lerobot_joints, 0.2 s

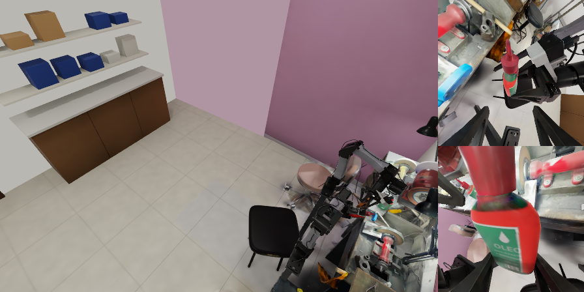R joints 79 90 57 -16 31 65, 155 69 143, 60 46 -66, 19 -88 -44, 57. L joints -14 81 71 -78 49 41, 196 132 219, -17 -73 -66, -77 -32 56, 66. Camera -104 -964 1348, -44 58 -68, 80 60 0
{"right_j1.pos": 79.2, "right_j2.pos": 90.0, "right_j3.pos": 57.2, "right_j4.pos": -15.6, "right_j5.pos": 31.0, "right_j6.pos": 65.2, "right_grip.pos": 61, "left_j1.pos": -14.4, "left_j2.pos": 80.7, "left_j3.pos": 70.5, "left_j4.pos": -78.0, "left_j5.pos": 49.4, "left_j6.pos": 40.9, "left_grip.pos": 72}

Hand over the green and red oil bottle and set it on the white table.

{"right_j1.pos": 81.2, "right_j2.pos": 86.9, "right_j3.pos": 56.3, "right_j4.pos": -11.4, "right_j5.pos": 33.1, "right_j6.pos": 63.5, "right_grip.pos": 50, "left_j1.pos": -15.8, "left_j2.pos": 80.2, "left_j3.pos": 72.8, "left_j4.pos": -77.5, "left_j5.pos": 52.7, "left_j6.pos": 37.9, "left_grip.pos": 72}
